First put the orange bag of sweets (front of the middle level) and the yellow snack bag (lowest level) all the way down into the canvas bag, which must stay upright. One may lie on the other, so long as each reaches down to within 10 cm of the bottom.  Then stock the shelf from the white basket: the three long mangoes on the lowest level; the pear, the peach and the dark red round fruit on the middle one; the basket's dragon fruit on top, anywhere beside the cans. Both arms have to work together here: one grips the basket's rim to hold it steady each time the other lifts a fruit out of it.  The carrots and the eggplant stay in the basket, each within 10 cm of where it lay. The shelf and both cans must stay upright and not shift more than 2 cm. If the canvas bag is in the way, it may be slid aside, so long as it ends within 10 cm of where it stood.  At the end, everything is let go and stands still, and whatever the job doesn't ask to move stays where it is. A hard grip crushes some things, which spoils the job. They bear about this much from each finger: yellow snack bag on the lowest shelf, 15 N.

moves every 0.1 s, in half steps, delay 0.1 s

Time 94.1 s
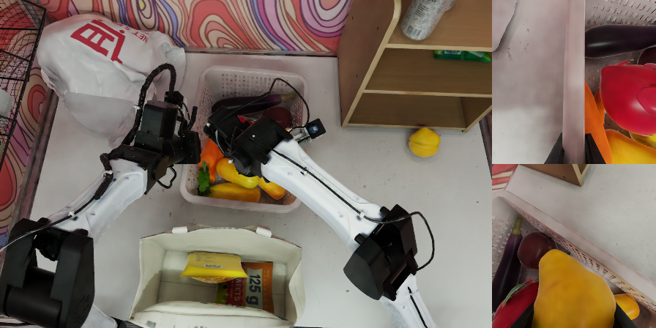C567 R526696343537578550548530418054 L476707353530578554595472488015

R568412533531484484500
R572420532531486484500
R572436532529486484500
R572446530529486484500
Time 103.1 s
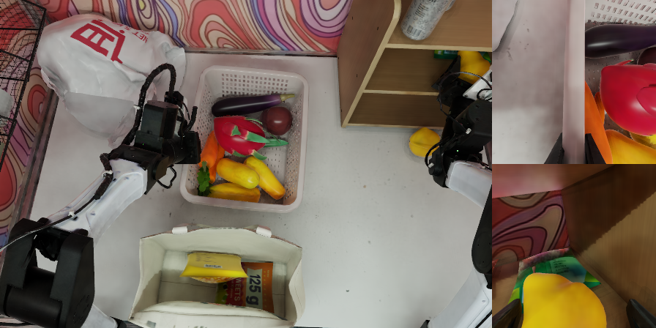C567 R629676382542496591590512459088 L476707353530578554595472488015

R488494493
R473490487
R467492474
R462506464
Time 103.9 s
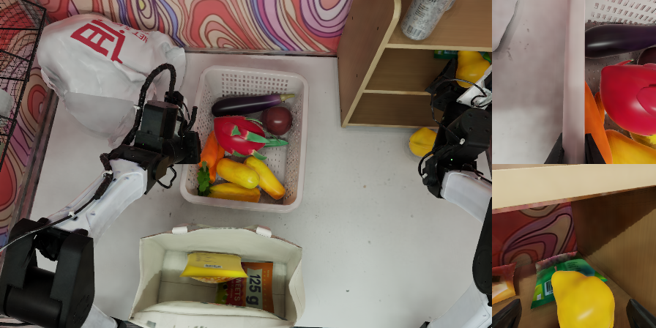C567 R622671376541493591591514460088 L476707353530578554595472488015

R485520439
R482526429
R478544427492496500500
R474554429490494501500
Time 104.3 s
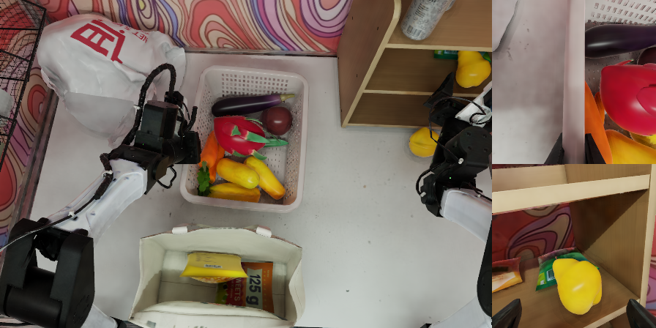C567 R620671366541493591591514460088 L476707353530578554595472488015

R475572441486492501500
R475586451482490503500
R476596463480488503500
R474600467478486503500
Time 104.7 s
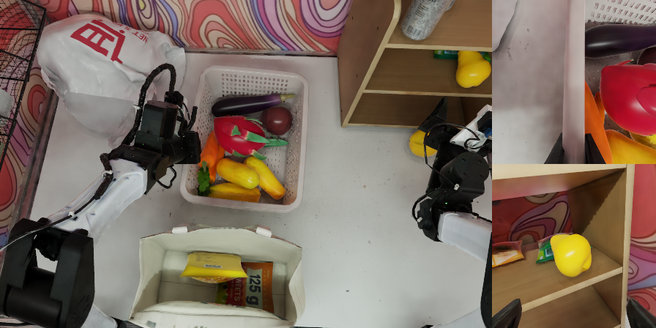C567 R617678357540497592591513461088 L476707353530578554595472488015

R476604471478486503500
R476614471476486503500
R478626471474486503500
R478630469472486503500
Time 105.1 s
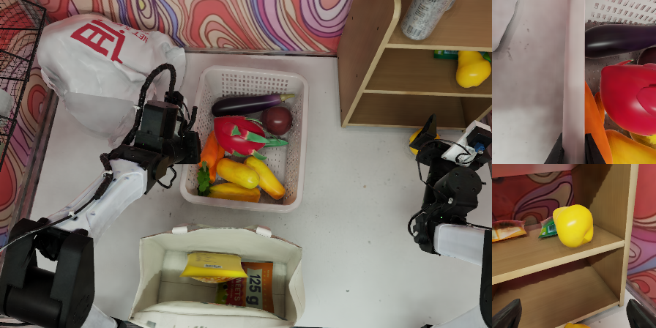C567 R615688352535503594593511465088 L476707353530578554595472488015

R480620471474486505500
R483604473478488505500
R487590475480490503500
R489576477482492503500
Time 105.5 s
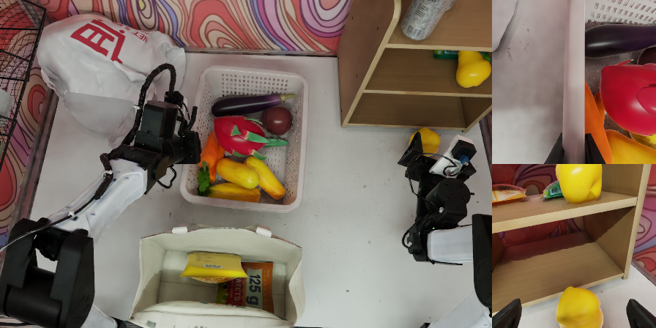C567 R612700350530511595595510469088 L476707353530578554595472488015

R493570476482494503500
R495570476482496503500
R497574476480496503500
R499574476480498503500
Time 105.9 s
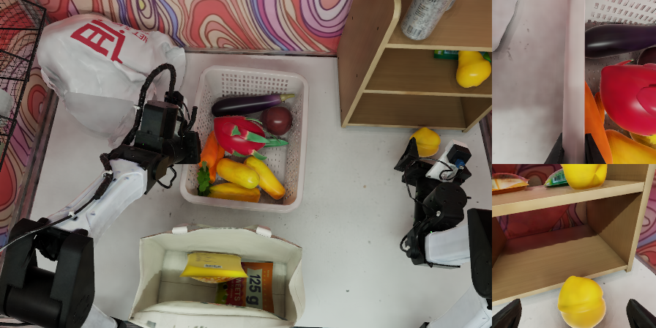C567 R611704349528513595595509471088 L476707353530578554595472488015

R499570476480498503500
R501568474480498503500
R499570474480498503500
R499568474480498503500
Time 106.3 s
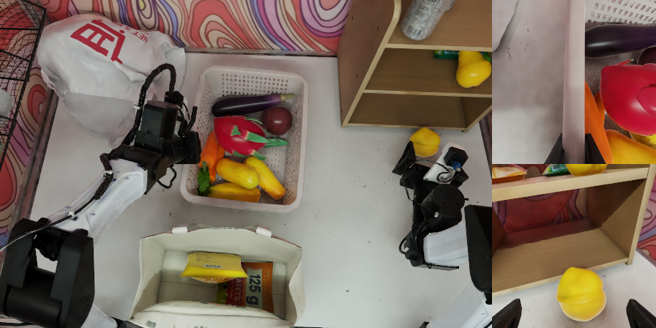C567 R610707348527516595595509471088 L476707353530578554595472488015

R501564476482498503500
R501556478484498503500
R501554480484498503500
R501554480484498503500
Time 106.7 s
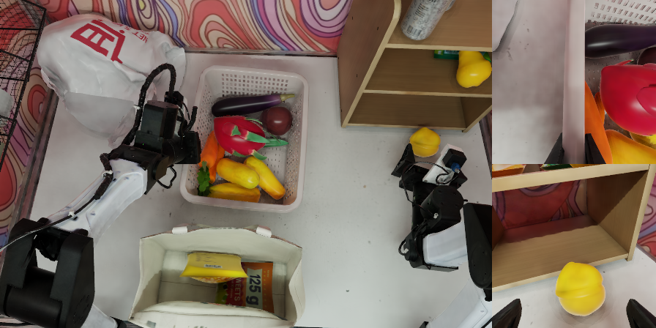C567 R610708348527517595595509471088 L476707353530578554595472488015

R499554480484498503500
R499546482486500503500
R499526488492500500500
R500508496
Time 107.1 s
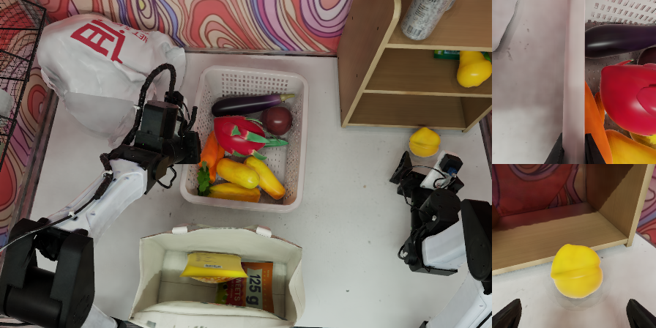C567 R610714345526523594595508471088 L476707353530578554595472488015

hold
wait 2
R507508524500504498500
R514516545502510498500
R515514559502510498500
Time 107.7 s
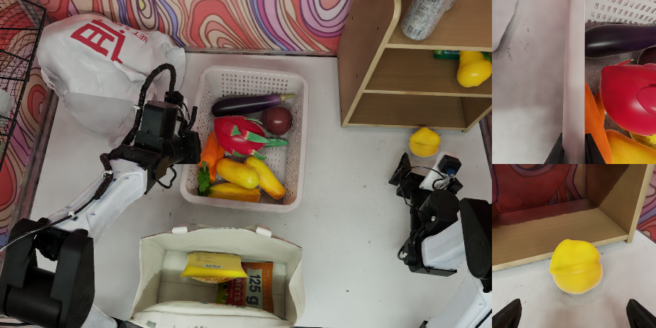C567 R611716346526524593595508471088 L476707353530578554595472488015

R515504561504508498500
R515500551504506498500
R514508547
R516512545
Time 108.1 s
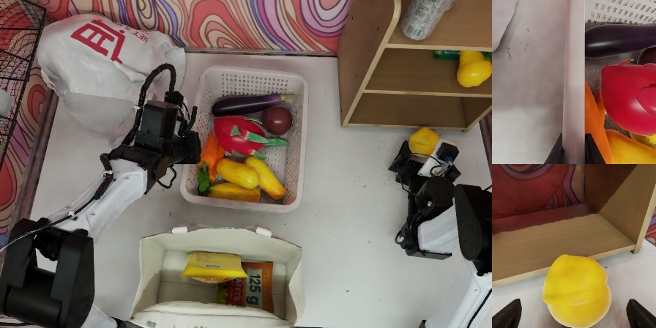C567 R613717354529521593595508469088 L476707353530578554595472488015

R516506545498504500500
R514502533
R511504519
R506508508496502500495
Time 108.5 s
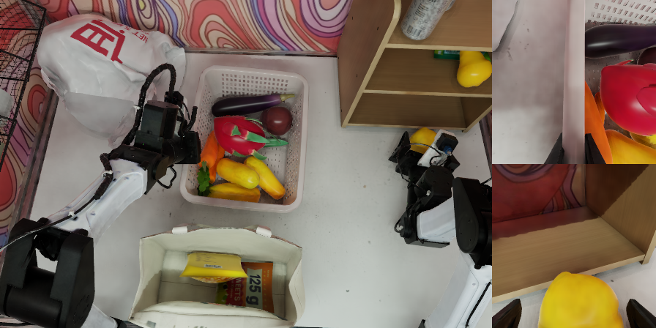C567 R614718360529520593595508469088 L476707353530578554595472488015

R504508508496502500495
R504506508498502500490
R504502508498502500490
R504500506500502500490
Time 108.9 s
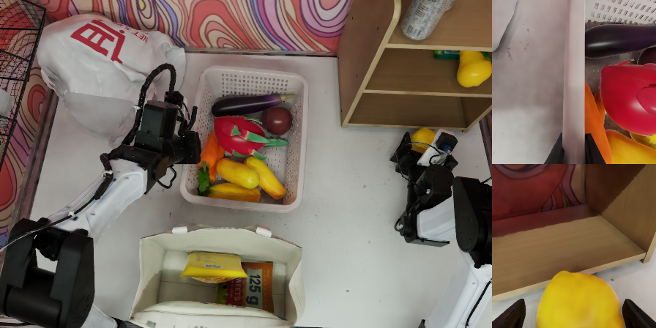C567 R614719361529521593595508468079 L476707353530578554595472488015

R504500502500502500490
R502500500500502500490
R500500500500502500490
R500500500500502500490
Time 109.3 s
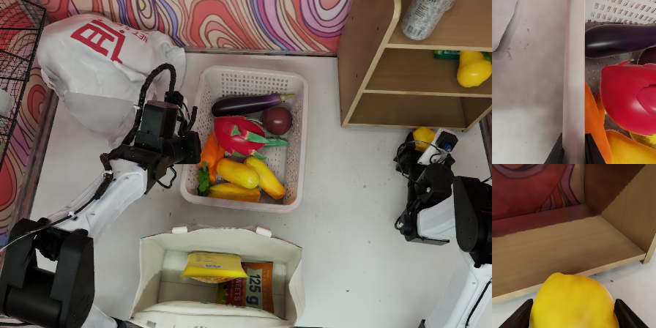C567 R615719361530522593594508468065 L476707353530578554595472488015

R500498500500500500490
R500498500500500500490
R498498500500500500490
R498498500502500500495
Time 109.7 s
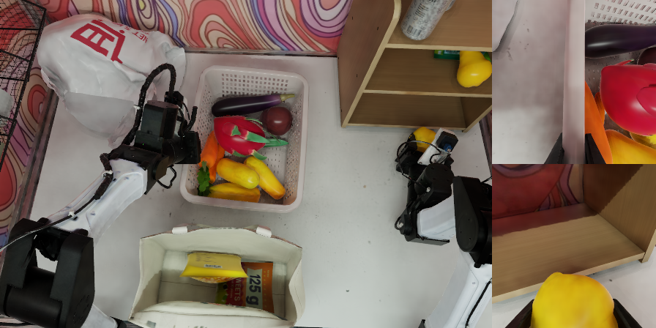C567 R615719361531522593594507467059 L476707353530578554595472488015

R498498500502500500495
R498490500498500500495
R500484498494500500505
R500476494490500501500
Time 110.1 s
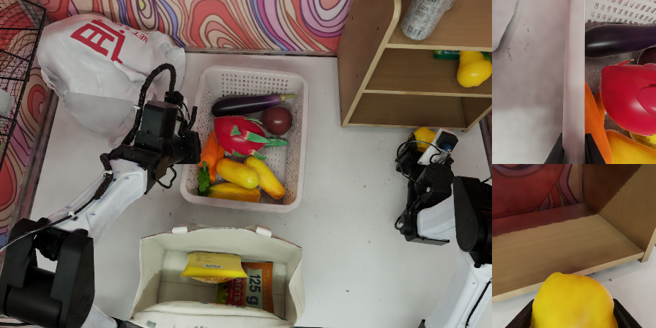C567 R615719361531523592594507467059 L476707353530578554595472488015

R500466494488500501500
R498438492492500500500
R498418492492498500500
R498388496504498500500
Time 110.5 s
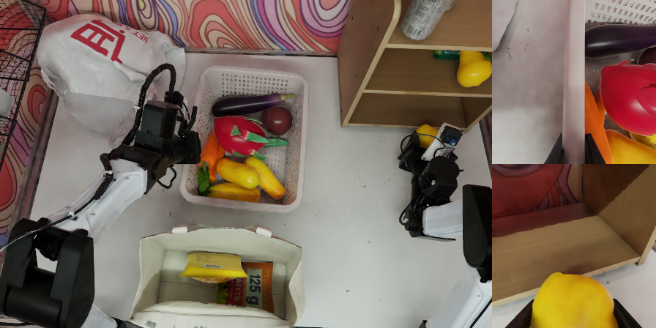C567 R615714361531527591594506466059 L476707353530578554595472488015

R498370500514498497500
R496408502512498497500
R496450504
R496482502
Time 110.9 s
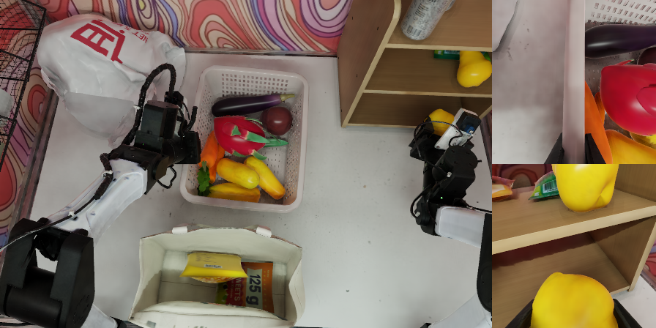C567 R615698361531521593594508467059 L476707353530578554595472488015

R498490500
R498484500
R498480502
R498480502
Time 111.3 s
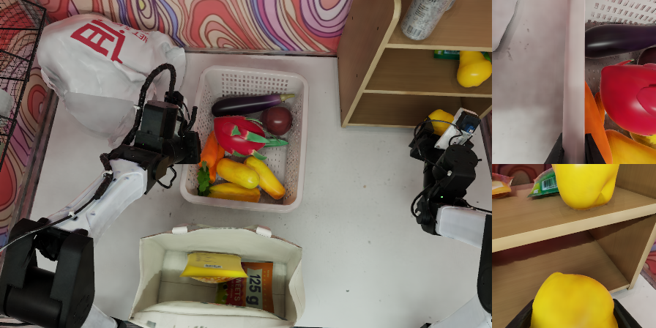C567 R615699361531523592594507466059 L476707353530578554595472488015

R498478502
R498480502
R498484502
R498492502
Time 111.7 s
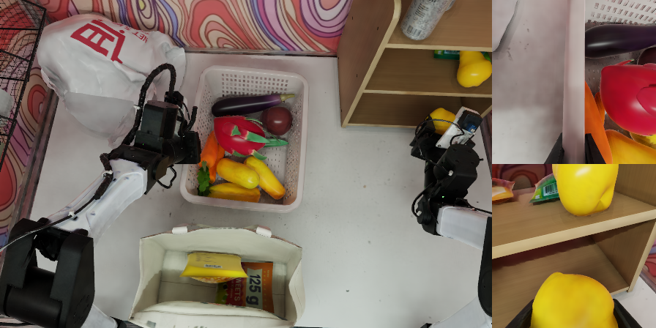C567 R615697361531522593594508467059 L476707353530578554595472488015

hold
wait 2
R494462492510506497500
R485424485522512493500
R470386494534512490500
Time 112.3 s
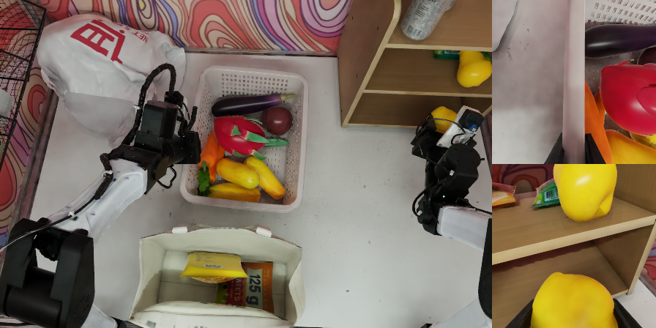C567 R615694361532519593594508466059 L476707353530578554595472488015

R454370502538510490500
R455390526536506492500
R464402546534506494500
R481442563526504497500
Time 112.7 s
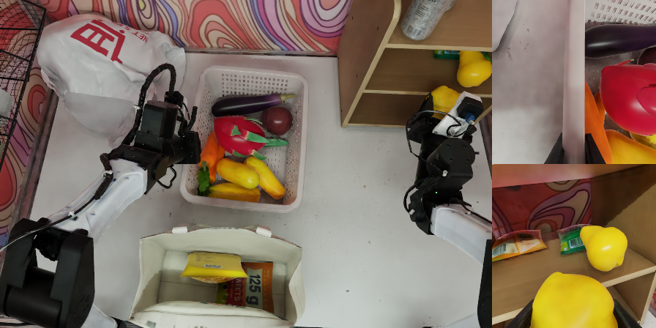C567 R607674363533501594594509467059 L476707353530578554595472488015

R494492572514504499500
R501530554
R504546544
R508538538
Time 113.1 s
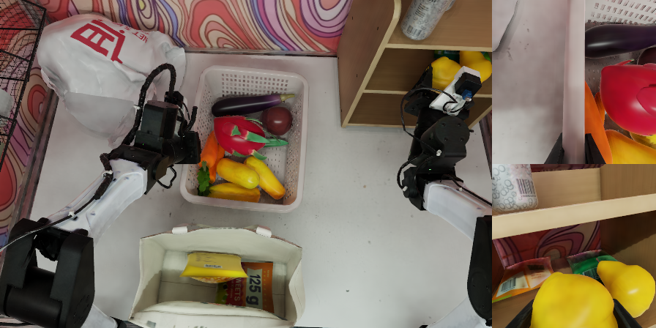C567 R606668373534491594594511467059 L476707353530578554595472488015

R508532538
R508534534
R507534528
R507532526498502500500
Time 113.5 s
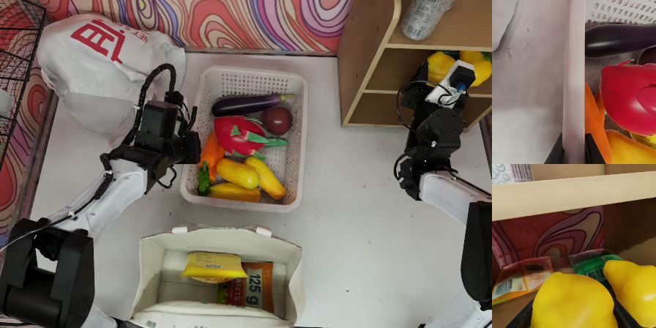C567 R605670378534491594594511467059 L476707353530578554595472488015

R509530520
R511530517
R511530517
R513532521
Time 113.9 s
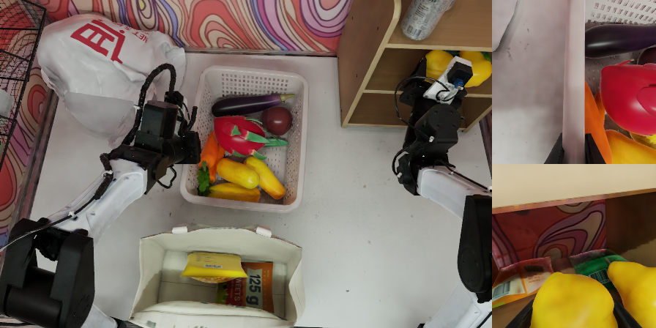C567 R606671381534491594594511467059 L476707353530578554595472488015

R511534521
R511534515
R509532510
R508530506
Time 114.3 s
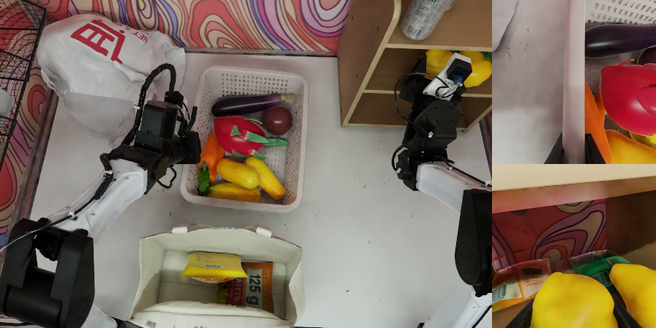C567 R606671383534491593594512467059 L476707353530578554595472488015

R508530506
R508528506496502500522
R508528506496502500522
R506526506496502500514
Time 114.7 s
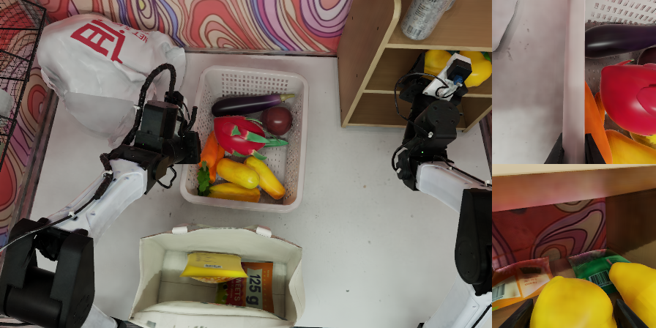C567 R607672383535491593594511466073 L476707353530578554595472488015

R502516504
R502508502
hold
hold
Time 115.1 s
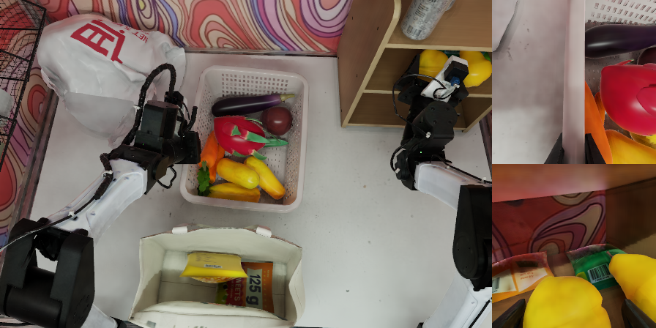C567 R607675384535493593593511466080 L476707353530578554595472488015

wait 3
R492496494502500500509
R483492489504502500509
R479492473502502500505
R476494457
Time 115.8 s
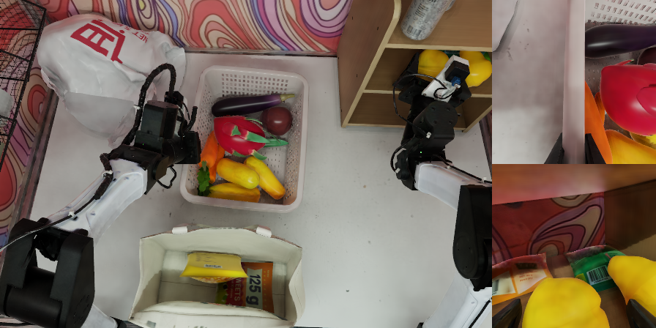C567 R607674384536492593593511465088 L476707353530578554595472488015

R469500446
R465488438500496500500
R471472437
R477470437
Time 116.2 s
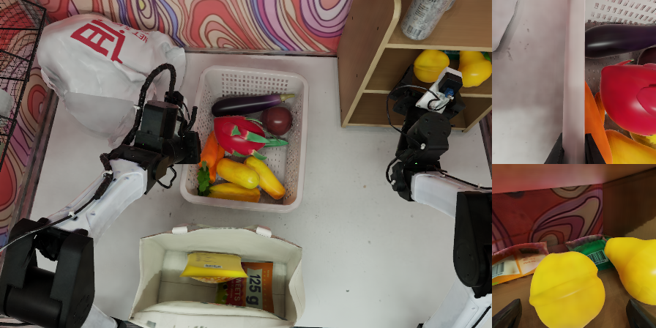C567 R604678378536495593593510465088 L476707353530578554595472488015

R466486434496494498500
R452506428486488497500
R436518429478482493500
R427528436470476492500
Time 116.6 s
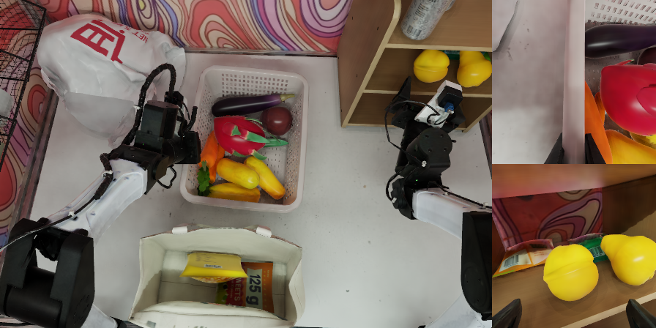C567 R600676369533496594594509467088 L476707353530578554595472488015

R421538442464472492500
R415548446459468490500
R411554449455466490500
R409558449453464488500
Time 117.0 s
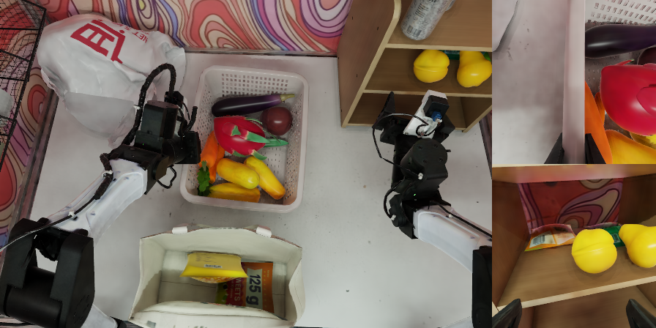C567 R590676362522506597597503478088 L476707353530578554595472488015

R407562449453462488500
R409564447451462487500
R407564445451462487495
R407558447451460487495
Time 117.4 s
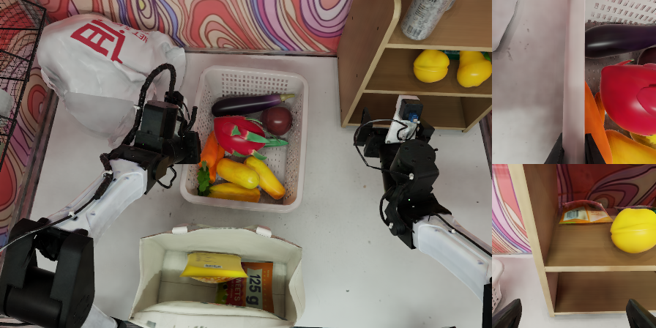C567 R577681357507523597600496494087 L476707353530578554595472488015

R407544449455460488492
R407530453459460490494
R407526451459460490492
R407526447459460490495
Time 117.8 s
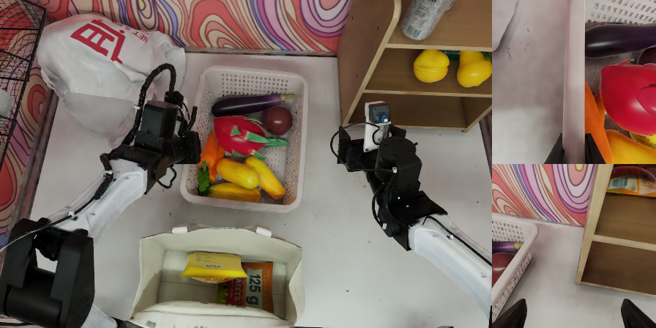C567 R564687353491541591599491513078 L476707353530578554595472488015

R409528445459460490493
R411532443457460490495
R413540440455460488493
R413548440453460488495
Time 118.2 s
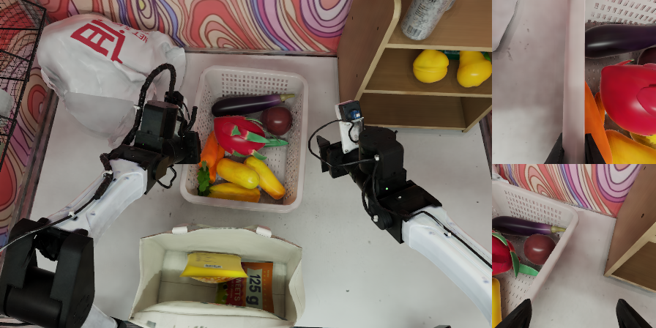C567 R550687349477554581594491532070 L476707353530578554595472488015

R415556436451460487500
R414556434451460487500
R416552432451460487500
R418550430451458487500
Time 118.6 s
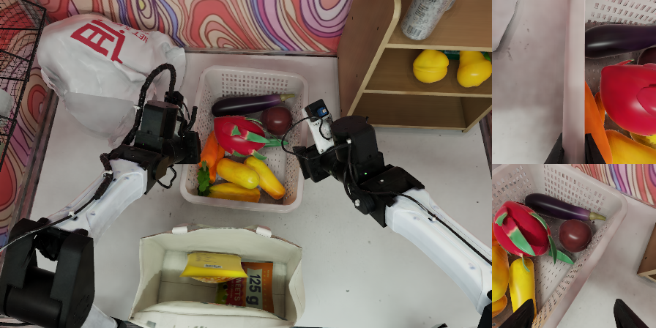C567 R536690345467568565587494550066 L476707353530578554595472488015

R422550426449458487500
R428552426451460487500
R452546430459468488500
R460542434463472490500
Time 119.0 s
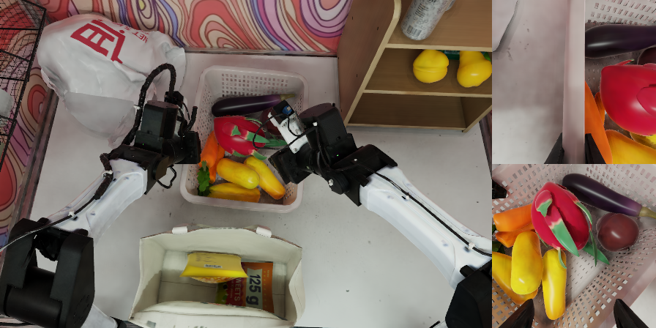C567 R523694342460579546576501564066 L476707353530578554595472488015

R465536440465476490500
R461530448470476492500
R465528448472478493500
R473528449476482493500
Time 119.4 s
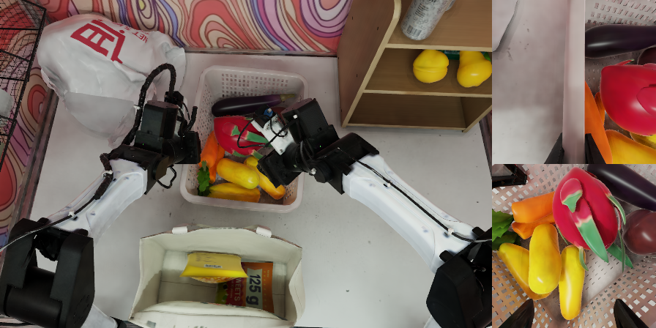C567 R517697339459584534570505571066 L476707353530578554595472488015

R480522455478486495500
R480520461482488495500
R480518465484488497500
R480518465484488497500
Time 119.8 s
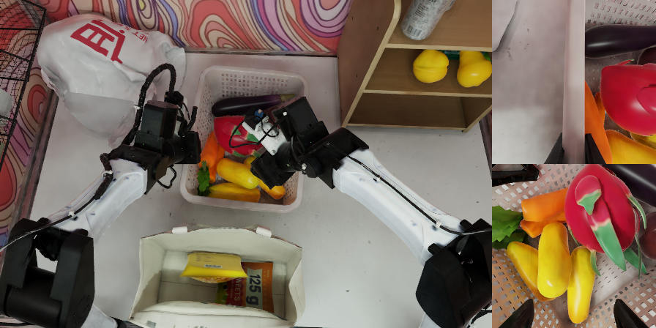C567 R514699338458586529567507574066 L476707353530578554595472488015

R480518465484488497500
R484516465484490497500
R488516463484490497500
R494514462486492495500
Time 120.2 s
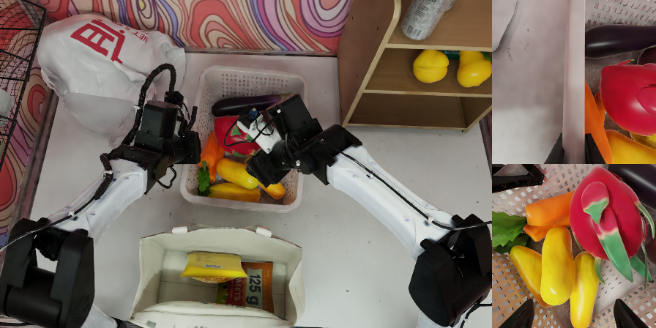C567 R512699339457586528566508575066 L476707353530578554595472488015

R496514462486492495500
R496514462486492495500
R496516462486492497500
R496514466488494497500
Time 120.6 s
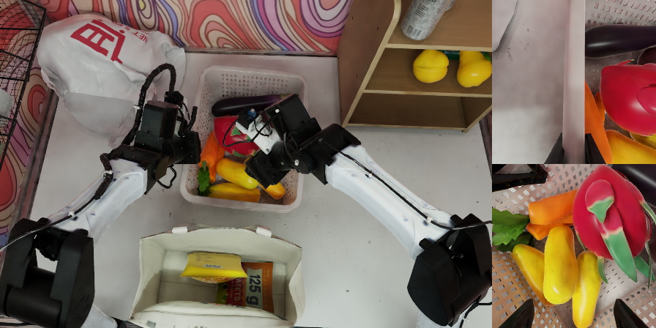C567 R511699338458587526565509575066 L476707353530578554595472488015

R499512476492496496500
R503508486494498498500
R504506494
R504504498
